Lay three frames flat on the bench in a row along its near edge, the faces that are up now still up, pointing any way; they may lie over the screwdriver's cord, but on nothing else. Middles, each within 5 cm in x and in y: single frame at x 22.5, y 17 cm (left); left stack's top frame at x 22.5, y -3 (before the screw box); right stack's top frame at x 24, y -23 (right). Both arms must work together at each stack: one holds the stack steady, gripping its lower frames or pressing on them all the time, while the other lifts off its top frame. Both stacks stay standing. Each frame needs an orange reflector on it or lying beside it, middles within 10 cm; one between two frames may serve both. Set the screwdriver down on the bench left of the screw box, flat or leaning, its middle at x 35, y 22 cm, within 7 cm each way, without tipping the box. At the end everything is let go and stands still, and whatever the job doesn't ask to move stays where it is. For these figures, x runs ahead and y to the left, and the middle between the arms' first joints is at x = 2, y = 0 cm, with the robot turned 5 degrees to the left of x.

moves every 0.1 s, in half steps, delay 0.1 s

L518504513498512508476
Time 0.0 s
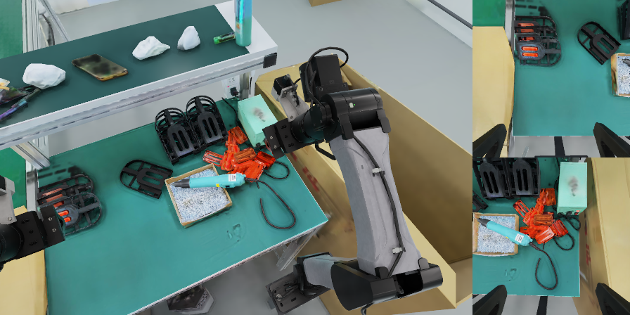C558 R527628344479587545589498545092 L403632292481588543590498543092

L536510526499524515476
L574538559491548520487
L598556584486566524500
L618556597487578532500
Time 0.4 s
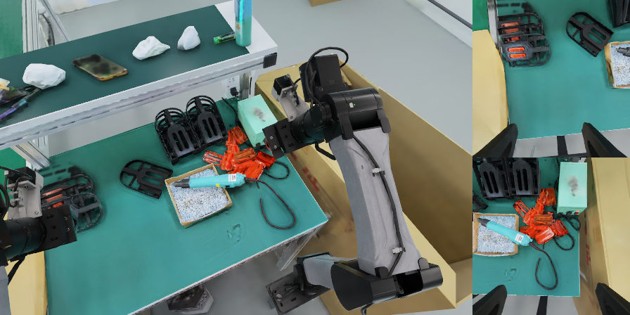C558 R527628344479587545589498545092 L420640300488591541599505516068

L621558604488582534500
L622550611492584536500
L623538615496584536500
L625538614497586534500
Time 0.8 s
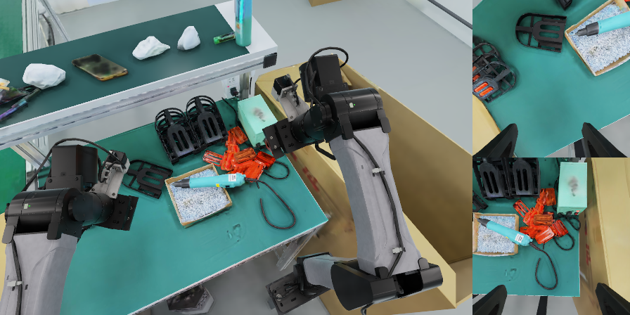C558 R527628344479587545589498545092 L442651312494593537595517474068

L629534616497588534500
L628538604494592532500
L626546588485592533500
L616548572482596529500
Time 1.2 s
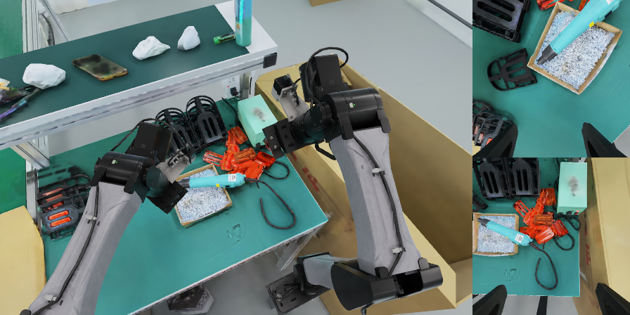C558 R527628344479587545589498545092 L465660326497595532570525433068

L606546557480598524500
L588560561486586524500
L580572573494574526500
L568588557492566521500
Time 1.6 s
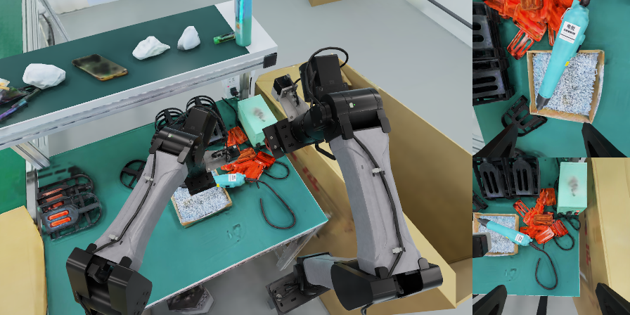C558 R527628344479587545589498545092 L481670338500596528534527410068

L555596539489562515500
L533570524493548510500
L522542524497536505500
L517516519502524501500
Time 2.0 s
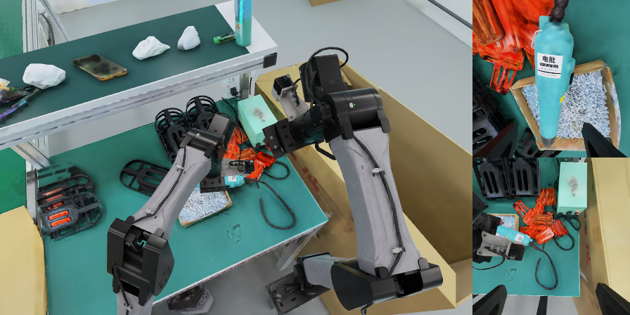C558 R527628344479587545589498545092 L486684340498598522509522403068

L516506512503516499500
L507500508503510499500
L498494504500504500500
L497496501
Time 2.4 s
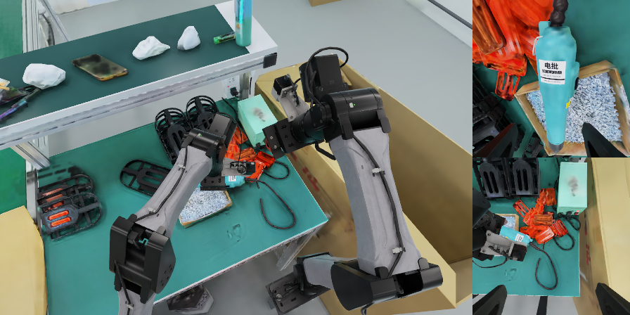C558 R527628344479587545589498545092 L486685342499597524505524403068

L498496499
L501496498
L501496498
L501496498
L501496498
L501496498
hold
L500502496
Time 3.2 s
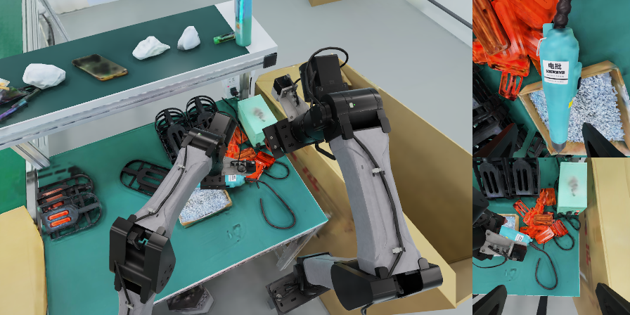C558 R527628344479587545589498545092 L486684342499597525504525403068

L500504496
L500504496
L500504496
L500504496
L500536496498492504500
L499568497498484508500
L495586496497484507500
L498588499499486506500
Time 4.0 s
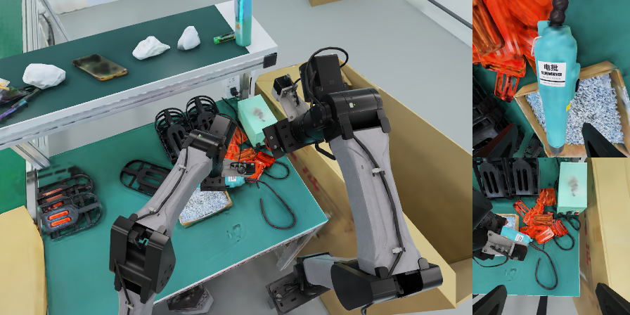C558 R527628344479587545589498545092 L486689341497597522507523403068

L503574504503490504500
L504560506505494503500
L506542507505494503500
L504530506504494502500
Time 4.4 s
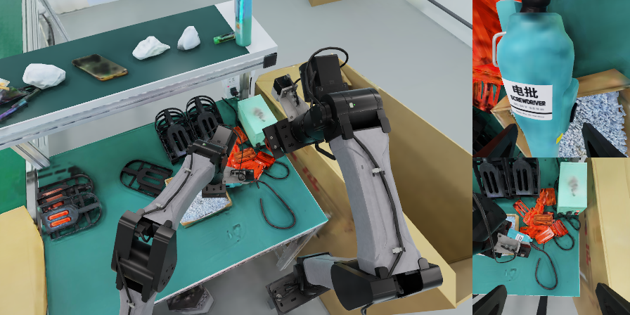C558 R527628344479587545589498545092 L485696341496597523508523403068

L502524501501494503460
L501524498501496503460
L501524498500496504460
L501526494498496504463
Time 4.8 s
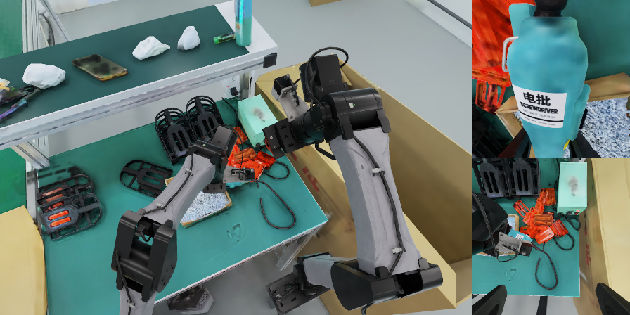C558 R527628344479587545589498545092 L486696343496597524508525403038

L501526494496496503463
L501526494496496503463
L503466499506496501490
L506408507514496498490
L499376497514498498490
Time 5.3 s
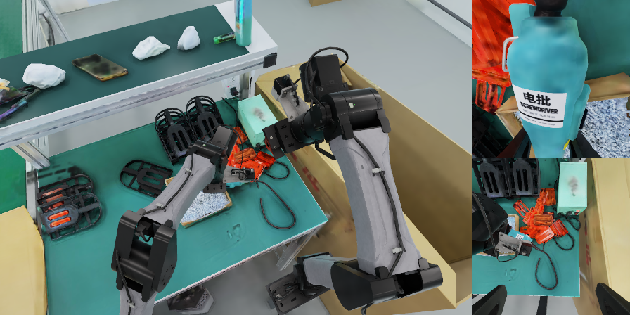C558 R527628344479587545589498545092 L485696342496597524508524403038

L496348489516500499490
L477368469513498500490
L458386449511496501490
L458400449511496501490
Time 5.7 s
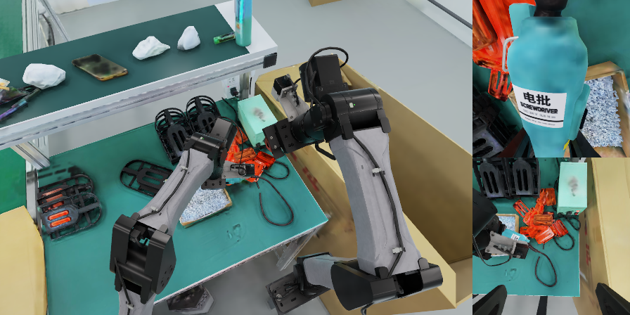C558 R527628344479587545589498545092 L484685339496597524508524403038

L467416458511498501490
L476436480511498501490
L483448494512498499490
L497468501511498496490
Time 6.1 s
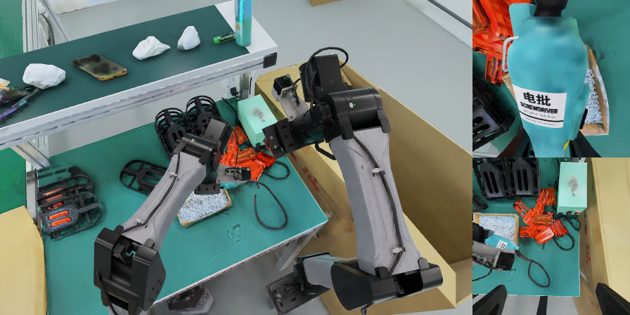C558 R527628344479587545589498545092 L482681334495597522508522403038

L508484506508498493490
L508482506508498493490
L506480507509498495490
L505480509509498495490
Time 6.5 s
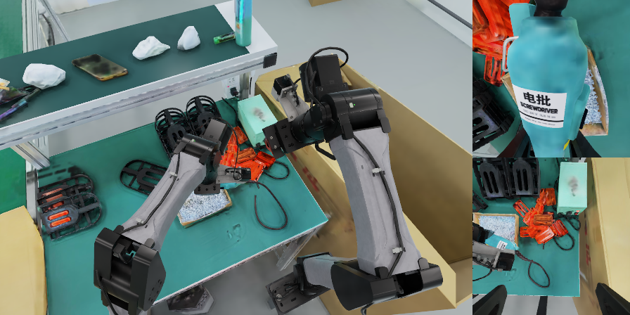C558 R527628344479587545589498545092 L482681334496598522508522403038

L505480509509498495490
L505480509509498495490
L503480508509498495490
L503480508509498495490
L503480508509498495490
L503480508509498495490
L503480508509496495490
L503480508509496495490
L503480508508498497490
L503480508508498497490
L479474479501498498490
L456470448494498499490
L420462407486496496490
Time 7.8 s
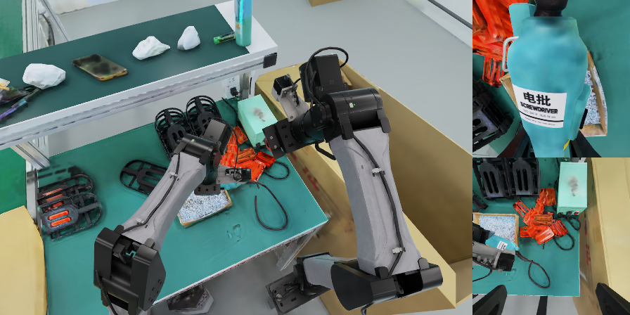C558 R527628344479587545589498545092 L481683331496598518508519402038

L395444384487494494490
L376434373486494491490
L373438367484496492490
L365468388486498491490
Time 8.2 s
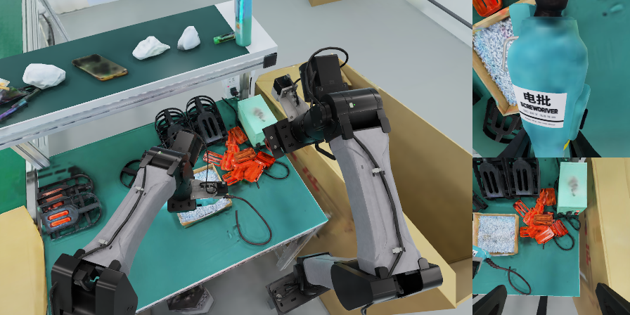C558 R527628344479587545589498545092 L462677315498599511515511402038

L360498408488502492490
L354540434484504492490
L352566452481508493490
L359576471486510493490
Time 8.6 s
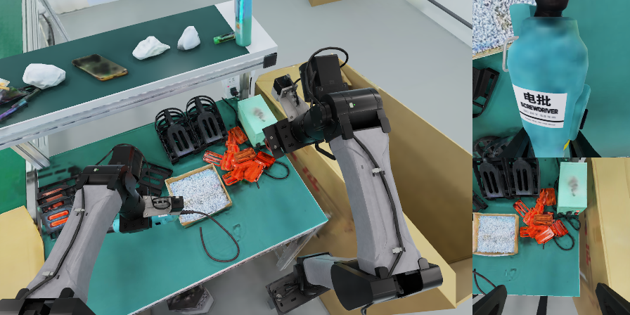C558 R527628344479587545589498545092 L437680303500600502522502403038

L364584483488512492490
L401598489490514493490
L438604491494514493490
L477594492498514495490
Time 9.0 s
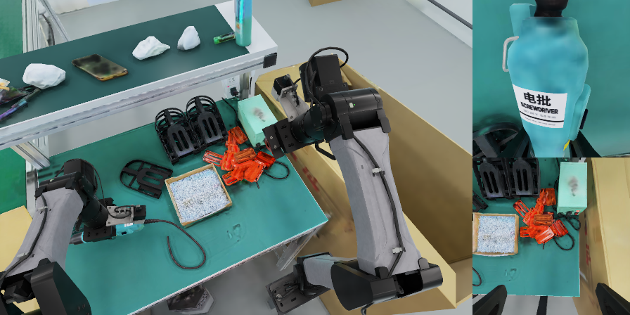C558 R527628344479587545589498545092 L416694300502600497523497403038

L500580496498512495490
L505558498500508496490
L506544501500506496490
L506536496500504496490
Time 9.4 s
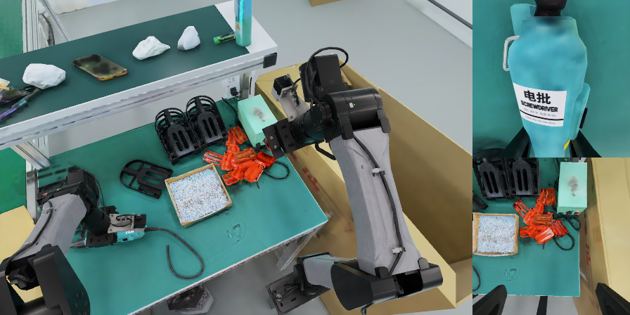C558 R527628344479587545589498545092 L416701300502600497519496402038

L507534494498504495490
L502526505500504500528
L499520513503504504528
L497518512503504504525
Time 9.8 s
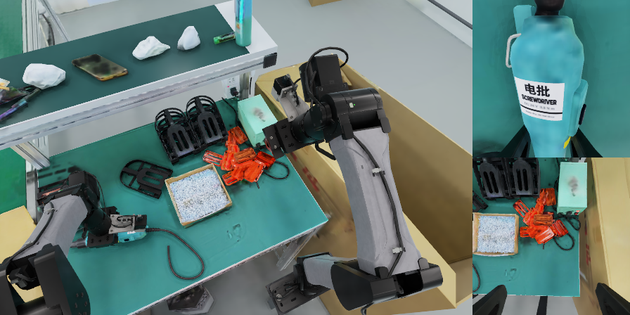C558 R527628344479587545589498545092 L415702302501600501519500402064

L501518498
L503518488492502498500
L504518486492502498500
L504518486492502498500
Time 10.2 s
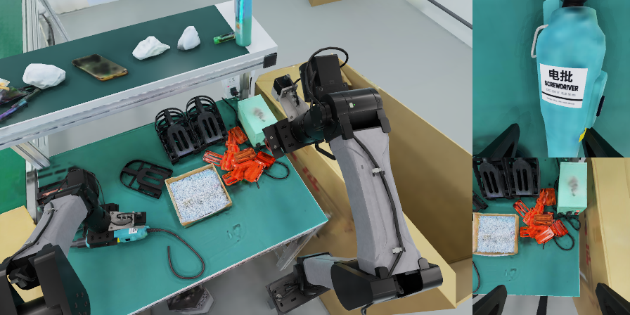C558 R527628344479587545589498545092 L414703304500600503519503402064

L504518486492502498500
L504518486492504498500
L504518486492502498500
L504518486492502498500
L504518486492502498500
L504518486492502498500
L504518486492502498500
L504516486492502498500
L503512488494502499500
L503506488
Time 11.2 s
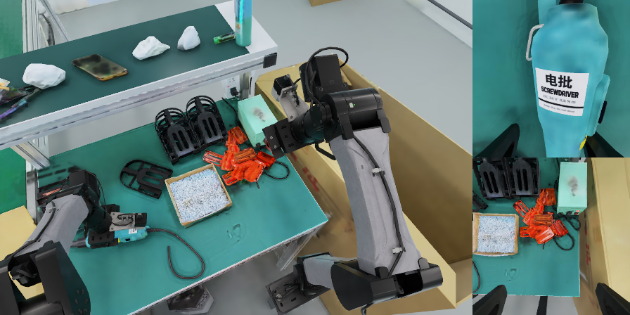C558 R527628344479587545589498545092 L414704303501600501518501402064

L502504490
L502504490
L502504490
L502504490
L502504490
L502504490
L502504490
L502504492
L503502495
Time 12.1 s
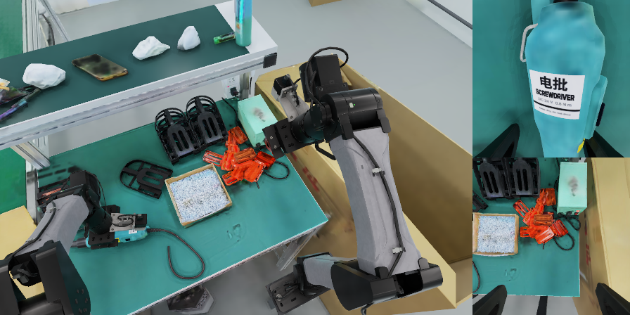C558 R527628344479587545589498545092 L414705302501600500518500402064

L503500495
L502500496
L503500495
L502500496
L502500496
L504500497
L504500497
L504500497
L504500497
L504500497
L505468489499490497500
L508434484501482494500
L520384496505468494500
L529334518516458494500
L528356540530434497513
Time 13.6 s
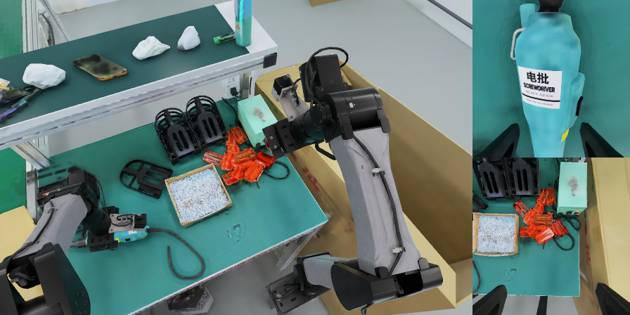C558 R527628344479587545589498545092 L415696302501600499526499404064

L531408537537418493513
L526460524533402491507
L515482529533396496500
L511478552541392497500
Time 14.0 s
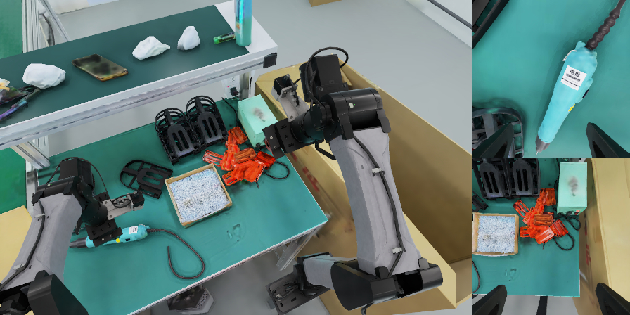C558 R527628344479587545589498545092 L420689307499600510560508421077

L511468567550390502500
L509464575555388501500
L508464577556386502500
L506478576553386501500
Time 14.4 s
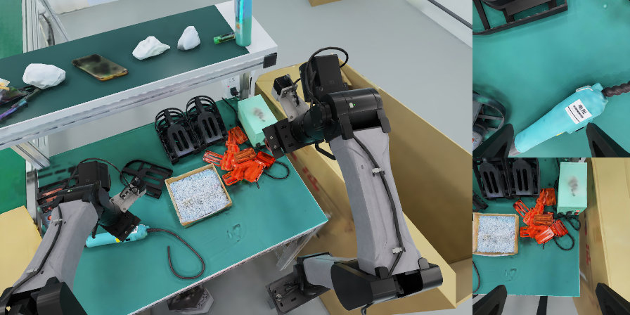C558 R527628344479587545589498545092 L424690316488597522592519465077

L503492572550384502500
L500480580553384501500
L498470588557384500500
L497474572552384502500
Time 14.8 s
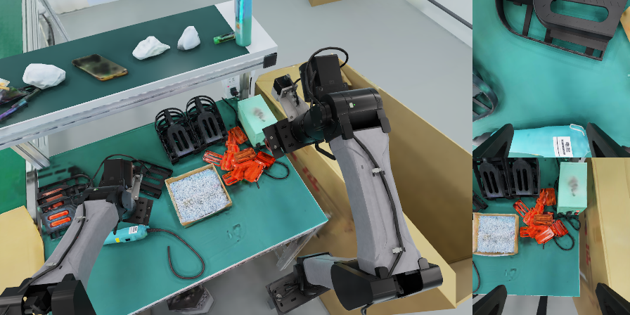C558 R527628344479587545589498545092 L426692323475593526597523509077

L496470560551384504500
L493466557553384505500
L491470551552386507500
L497476558548396507500
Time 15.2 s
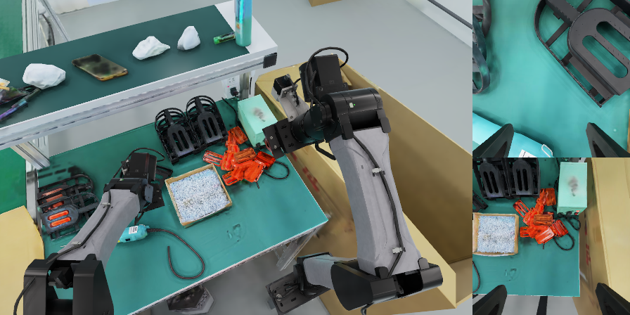C558 R527628344479587545589498545092 L426691332459588526579520558077

L502482565543406507500
L503492579534424507500
L500498584528440507500
L491498566522456506500
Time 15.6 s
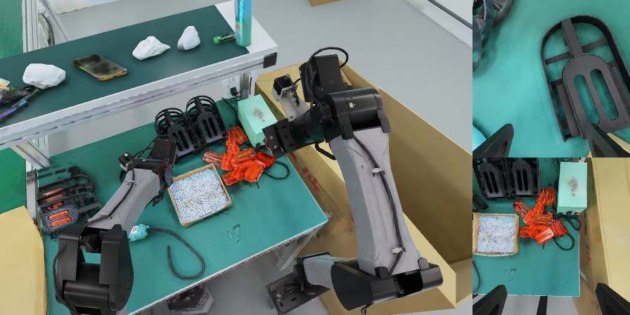C558 R527628344479587545589498545092 L427693344450584521553511584077

L488492545516466508500
L486482520512478508500
L487476514510484507500
L494476513511490501500
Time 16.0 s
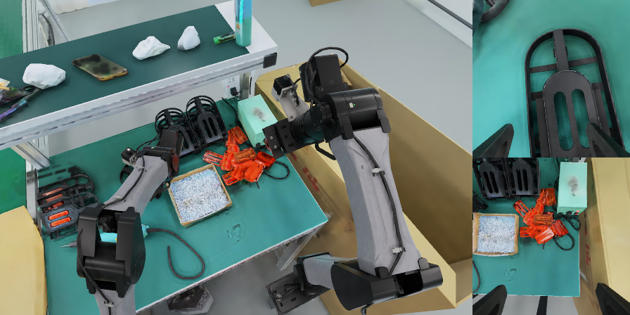C558 R527628344479587545589498545092 L426695348447583519543508590077

L501476521514494493500
L501476522514496493500
L501476522514496493500
L499474522515494496500
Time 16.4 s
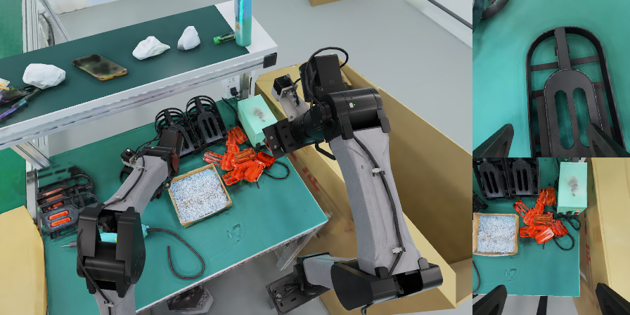C558 R527628344479587545589498545092 L427695348448584518543507590077

L499474522514494498500
L496472522514494498500
L496472522514494498500
L496472522514494498500
L496472522514494498500
L496472522514494498500
L495476520513496500500
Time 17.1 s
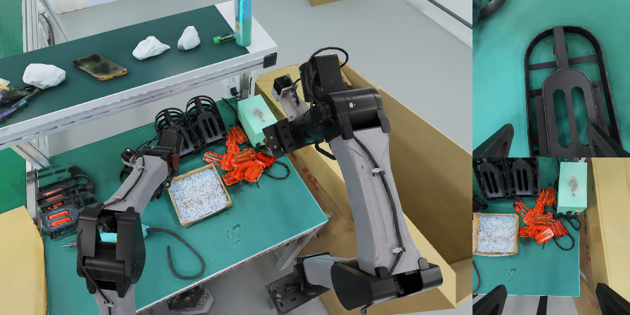C558 R527628344479587545589498545092 L427694349449584520543505590077

L498482514509496500500
L498486508507498499500
L497488505
L497490505
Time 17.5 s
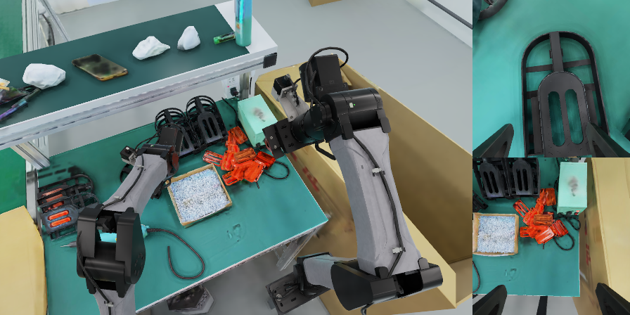C558 R527628344479587545589498545092 L427693350449584521542503591077

L498490504
L498490504
L498490504
L498490504
L498490504
L498490504
L496490503
L497490501
L497492501
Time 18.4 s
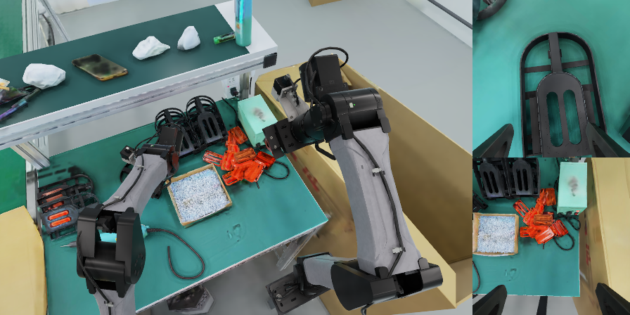C558 R527628344479587545589498545092 L427693350449583521542502591077

L496492498
L496492498
L484508515502500505500
L472524531502500510500
L469546528498500510500
L468572516490500511500
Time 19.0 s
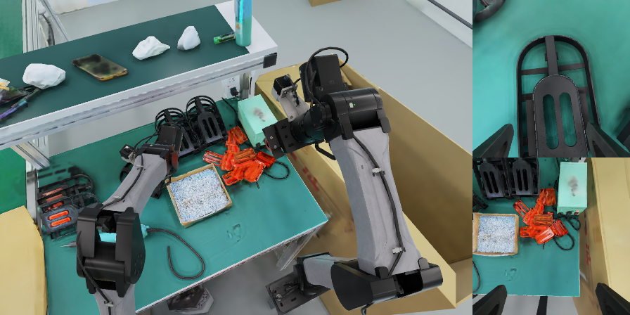C558 R527628344479587545589498545092 L426693353449583524541498591077

L479580503486504507500
L489574499488506501500
L492552498491506500500
L494546493490504502500
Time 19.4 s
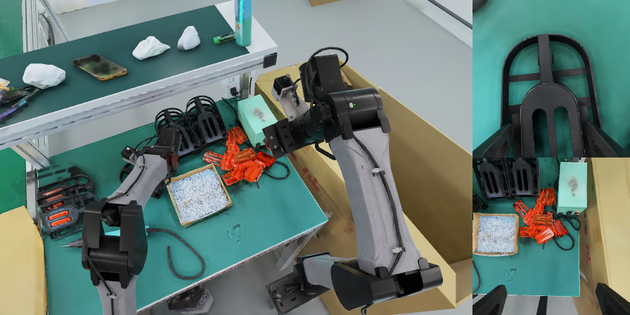C558 R527628344479587545589498545092 L425699355449583524541499591077

L498530495491504500500
L504516497493504501500
L504518497493504501500
L504518497493504501500
L502518496493504501500
L502518496493504501500
L502518496493504501500
L504518497493504501500
L502518496493504501500
L502516496493504501500
L502516496493504501500
L502516496493504501500
L502516496493504501500
L500516496493504501500
L500516496493502501500
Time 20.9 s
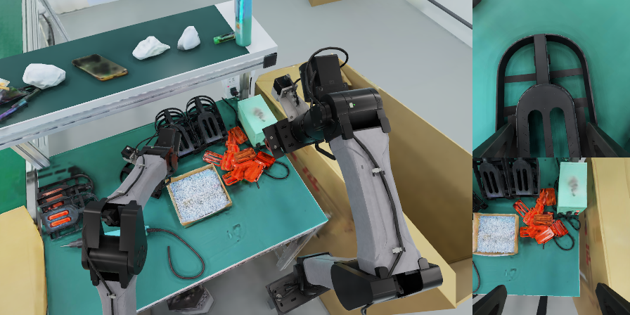C558 R527628344479587545589498545092 L425699356449583524542499591077

L494526489488502503500
L491534481481502502500
L491532482483502503500
L492532483486502502500
